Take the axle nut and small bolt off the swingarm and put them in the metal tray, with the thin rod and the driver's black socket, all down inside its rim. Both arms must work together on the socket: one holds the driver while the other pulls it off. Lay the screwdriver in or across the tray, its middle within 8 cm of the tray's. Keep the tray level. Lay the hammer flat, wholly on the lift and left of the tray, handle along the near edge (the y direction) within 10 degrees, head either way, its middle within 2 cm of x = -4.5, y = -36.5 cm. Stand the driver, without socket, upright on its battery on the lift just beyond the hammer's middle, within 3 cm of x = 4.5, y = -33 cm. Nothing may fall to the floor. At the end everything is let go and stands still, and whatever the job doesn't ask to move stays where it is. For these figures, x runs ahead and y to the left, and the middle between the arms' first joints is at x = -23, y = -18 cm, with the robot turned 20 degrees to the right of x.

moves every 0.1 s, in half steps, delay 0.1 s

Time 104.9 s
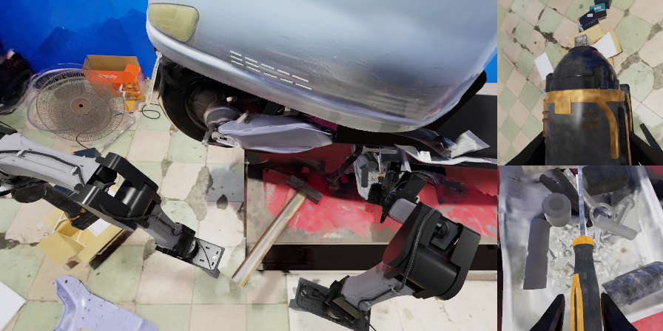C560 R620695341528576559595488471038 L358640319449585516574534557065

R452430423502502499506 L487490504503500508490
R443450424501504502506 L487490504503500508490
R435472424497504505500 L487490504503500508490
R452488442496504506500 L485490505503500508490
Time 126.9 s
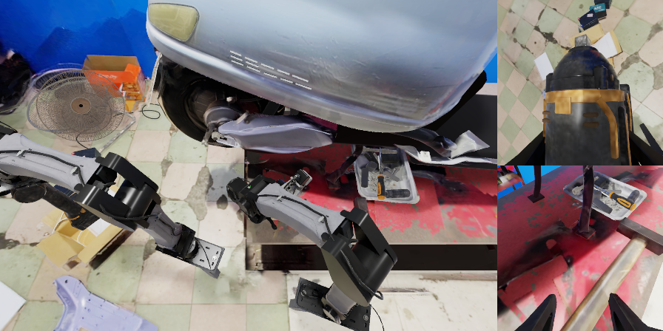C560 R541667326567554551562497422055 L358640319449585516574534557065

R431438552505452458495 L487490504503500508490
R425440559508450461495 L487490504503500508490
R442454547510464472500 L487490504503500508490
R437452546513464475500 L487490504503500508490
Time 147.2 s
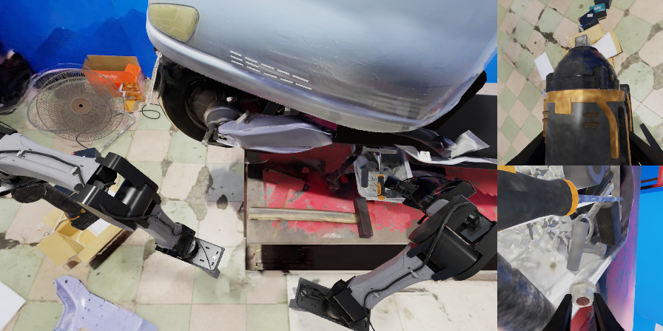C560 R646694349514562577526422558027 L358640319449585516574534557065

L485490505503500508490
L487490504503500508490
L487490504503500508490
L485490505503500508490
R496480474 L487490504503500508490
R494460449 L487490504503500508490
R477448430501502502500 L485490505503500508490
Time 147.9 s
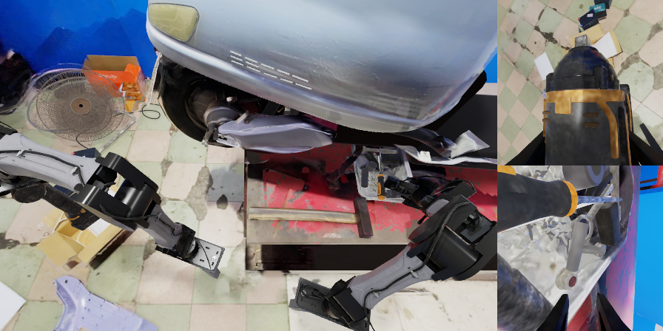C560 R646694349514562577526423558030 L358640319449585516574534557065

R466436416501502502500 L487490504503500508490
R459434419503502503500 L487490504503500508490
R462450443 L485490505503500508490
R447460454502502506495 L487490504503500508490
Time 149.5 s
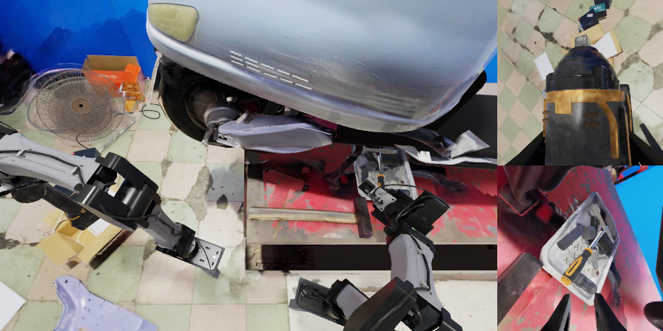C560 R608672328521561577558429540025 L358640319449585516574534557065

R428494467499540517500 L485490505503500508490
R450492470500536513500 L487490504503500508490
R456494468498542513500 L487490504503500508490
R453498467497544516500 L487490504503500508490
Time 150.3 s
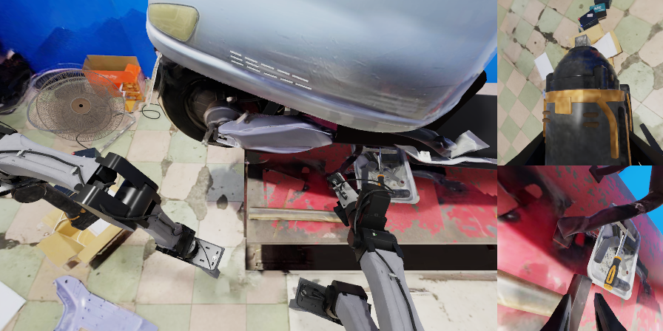C560 R582671325525567570576442528025 L358640319449585516574534557065

R450460483509550510500 L487490504503502508490
R448452488515546508500 L487490504501500508490
R455460485516546505500 L487490504501500508490
R459466484518544503500 L487490504503500508490
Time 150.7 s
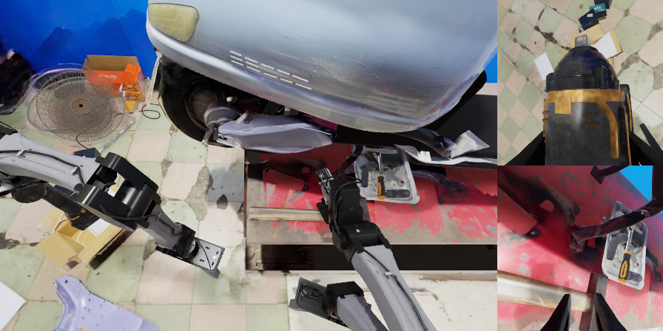C560 R569668324528568567583448518025 L358640319449585516574534557065

R485468486516538499500 L484490503503500508490
R483462493524530496495 L486490502503500508490
R474458498529522493495 L485488505503502508490
R451454504533514491500 L487490504503500508490
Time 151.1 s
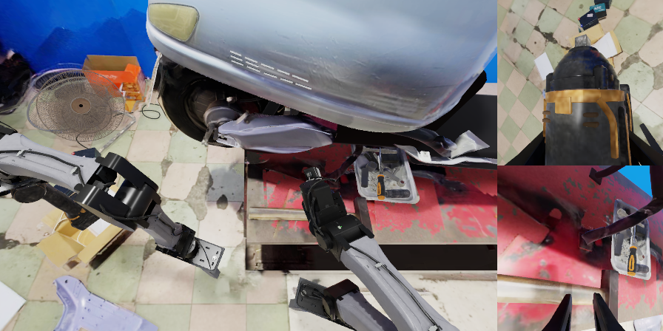C560 R559666323533566567586450508022 L358640319449585516574534557065

R464454506529514493500 L487490504503500508490
R468450511534516493500 L487490504503500508490
R461446517537514492500 L485490505503500508490
R445444518541510491500 L487490504503500508490
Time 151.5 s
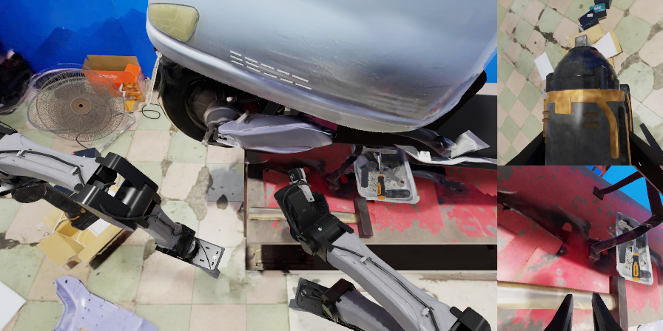C560 R549664324533560573585448505021 L358640319449585516574534557065

R460446519538512494500 L487490504503500508490
R458438526544512498500 L487490504503500508490
R451434529548512499500 L487490504501500508490
R435432532550508498500 L485490505503500508490
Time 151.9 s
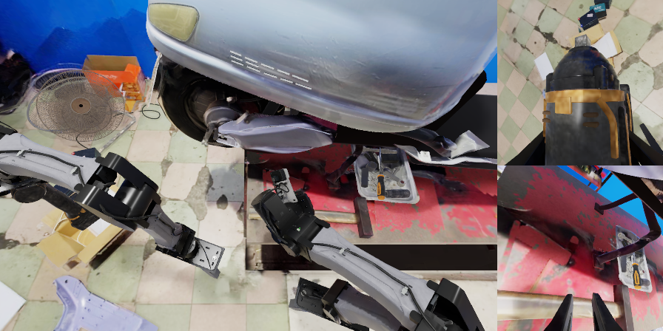C560 R538662326533552579583445501021 L358640319449585516574534557065

R450436527544508500500 L487490504503500508490
R452432528547508501500 L486490502503500508490
R447430530547508501500 L485490505503500508490
R430430531548504499500 L485490505503500508490
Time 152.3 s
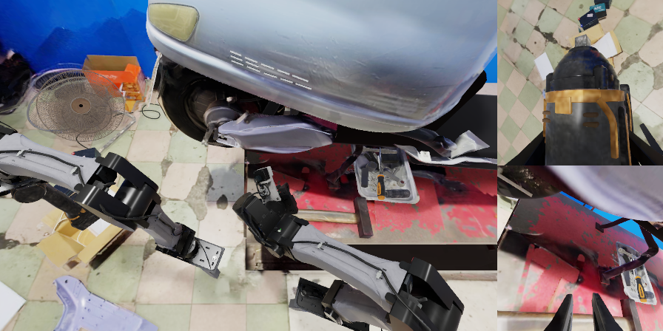C560 R527659329531540586584445496021 L358640319449585516574534557065

R449436525541506497500 L487490504503500508490
R451432524537504498495 L487490504503500508490
R446428528534502499495 L487490504501500508490
R430430531530498501500 L487490504503500508490
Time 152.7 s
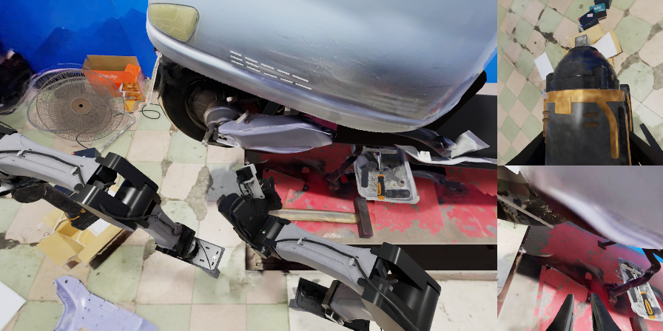C560 R516656334527528592584446492018 L358640319449585516574534557065

R445438524525500500500 L487490504503500508490
R447440526526498502500 L486490502503500508490
R444440529526496502500 L485490505501500508490
R431440533526494502500 L485490505503500508490
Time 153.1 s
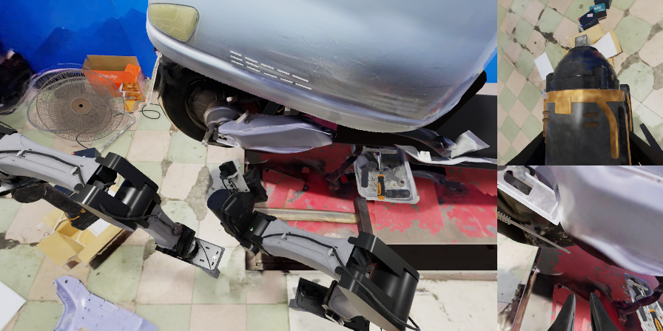C560 R506652338521521595584446493017 L358640319449585516574534557065

R443444525522494503500 L487490504503500508490
R439444526522492503500 L486490502503500508490
R435444528522490503500 L485490505503500508490
R437448527520490504500 L485490505503500508490
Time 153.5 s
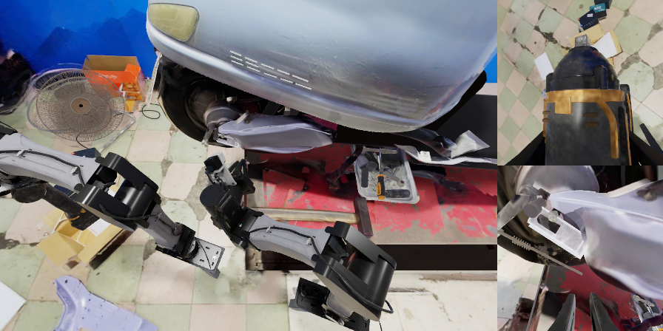C560 R496648344516513598584447493017 L358640319449585516574534557065

R443452525520488504500 L487490504503500508490
R451454523518488504500 L487490504503500508490
R457456523518490504500 L485488505503500508490
R470462525514494504500 L485490505503500508490
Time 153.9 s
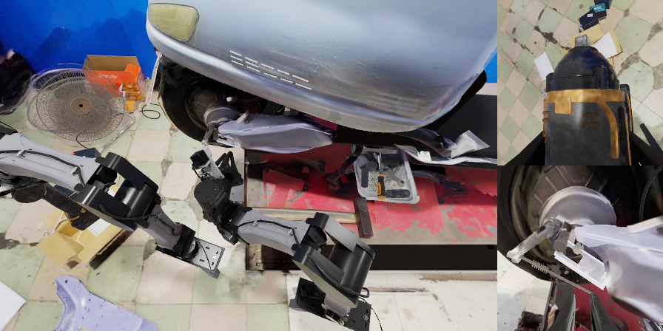C560 R486645348510507599585447495017 L358640319449585516574534557065

R486466528509500503500 L487488504503500508490
R494470525508502504500 L487488504503500508490
R501474521508504504500 L487490504503500508490
R507482521504504501500 L485488505503500508490
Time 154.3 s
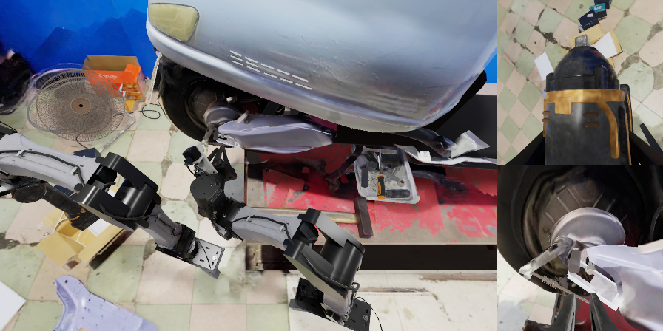C560 R482643351506504600586448497017 L358640319449585516574534557065

R509484520504504501500 L487490504503500508490
R509482522504504501500 L487490504503500508490
R510484524504504501500 L487490504501500508490
R509486522504504501500 L487490504503500508490
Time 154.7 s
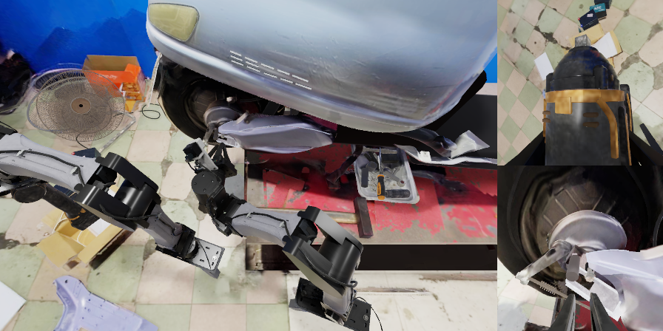C560 R482642354506504600586449497017 L358640319449585516574534557065

R508488516504504499500 L486490502503500508490
R508486510504504499500 L486490502503500508490
R506486506504504499500 L485490505503500508490
R508484506504506501500 L487490504501500508490
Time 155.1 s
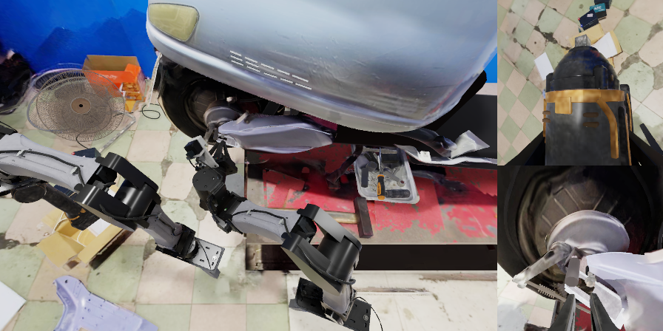C560 R482643356505504600586449497017 L358640319449585516574534557065

R508484506504506501500 L487490504503500508490
R508484506504506501500 L486490502503500508490
R508486506504506501500 L486490502503500508490
R508490504 L485490505503502508490
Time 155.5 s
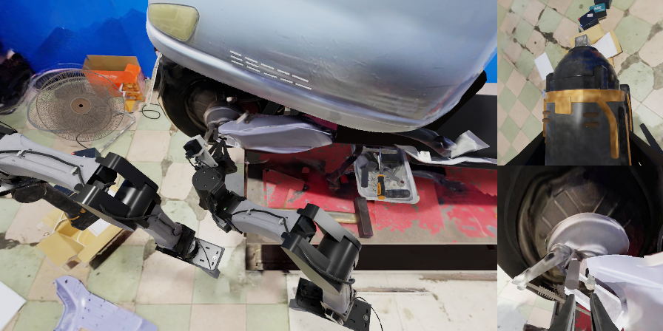C560 R482642356505503600586448497017 L358640319449585516574534557065

R507494502 L485490505503502508490
R506496500 L487490504503500508490
R506496498 L487490504503500508490
R504500499 L487490504501502508490
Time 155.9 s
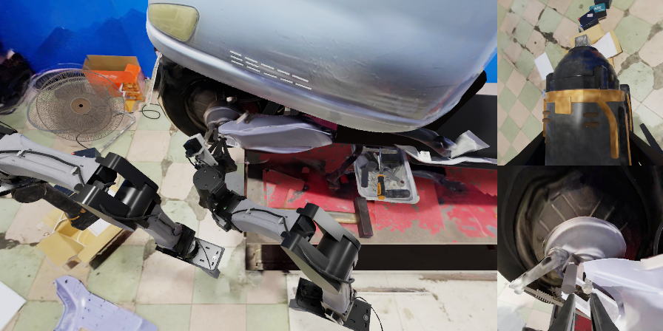C560 R482641356506502600586449496017 L358640319449585516574534557065

L485490505503502508490
L487490504503500508490
L487490504503500508490
L487490504503500508490
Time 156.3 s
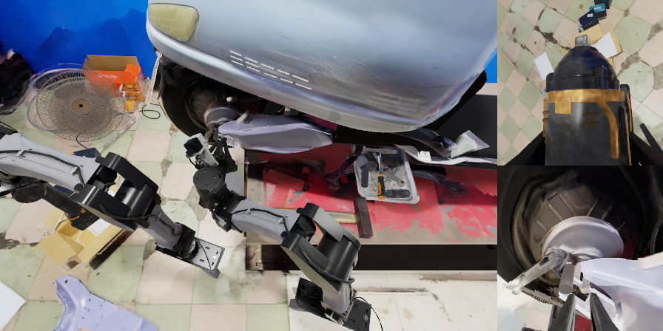C560 R482641356507502600586449495017 L358640319449585516574534557065

L485490505503500508490
R502502499499500498495 L485490505503500508490
R504502501499500498495 L487490504503500508490
R506502504 L487490504503500508490
R505502509 L485488505503500508490
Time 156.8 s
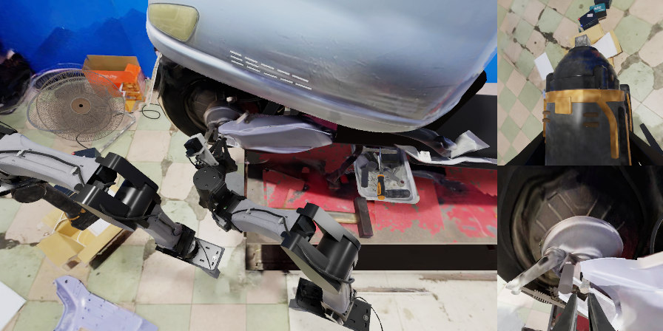C560 R483641356507502600586449494012 L358640319449585516574534557065

R504500513500502500500 L485488505503500508490
R501498516 L487488504503500508490
R499498515501502502500 L487488504503500508490
R499498509 L487490504501500508490
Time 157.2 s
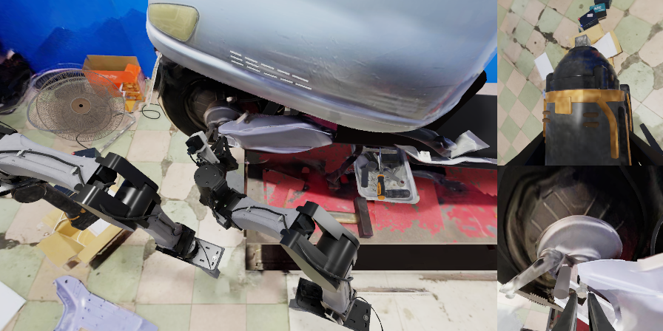C560 R483640358509501600586449493012 L358640319449585516574534557065

R499500504 L485490505501500508490
L487490504503500508490
L486488502503500508490
L487490504503500508490
L487490504503500508490
L487490504503500508490
L487490504503500508490
L487490504503500508490
L487490504503500508490
L487490504503500508490
L487490504503500508490
L487490504503500508490
R500502500499498498488 L487490504503500508490
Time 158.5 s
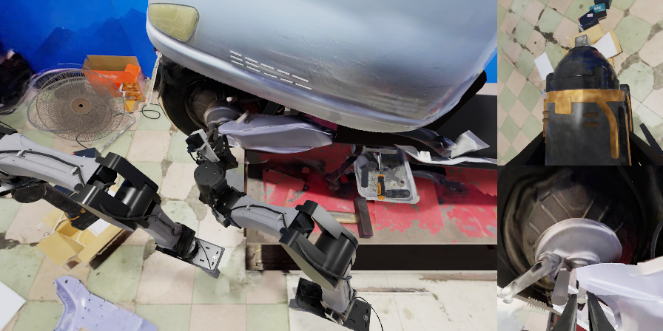C560 R483640359510501600586450492012 L358640319449585516574534557065

R500502500499498498488 L487490504503500508490
R502502499500500500492 L485490505503500508490
R502502499500500500492 L487490504503500508490
R502502499500500500492 L487490504503500508490
R502502499495500460492 L485490505503500508490
R502502499492500418492 L485490505503500508490
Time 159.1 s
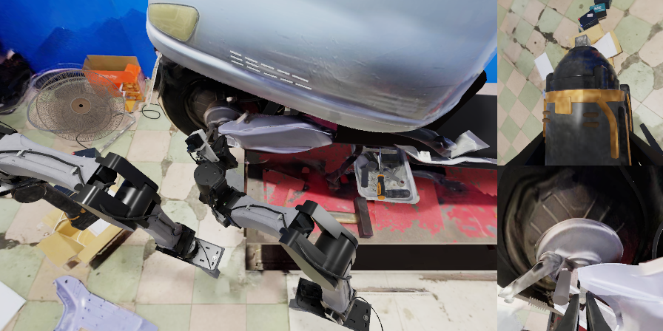C560 R483640359509501600585449493008 L358640319449585516574534557065

R502502499487500384492 L487490504503500508490
R502502499485500366493 L485490505503500508490
R502502499486500355492 L487490504501500508490
R502502499485500351492 L487490504501500508490
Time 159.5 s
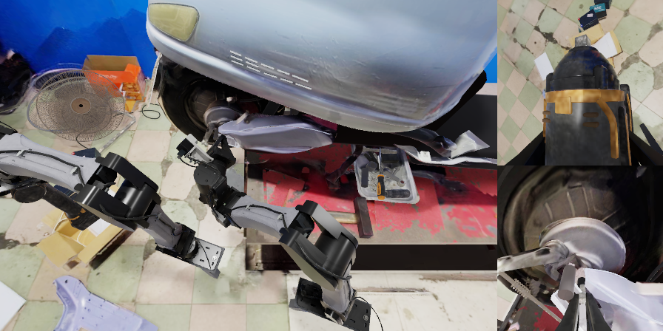C560 R483640359509501600551414497008 L358640319449585516574534557065

R502500499484500349493 L486490502503500508490
R502500499486500349493 L485490501503500508490
R503500495489500390493 L484490503503500508490
R503500489494500430493 L485490505503500508490
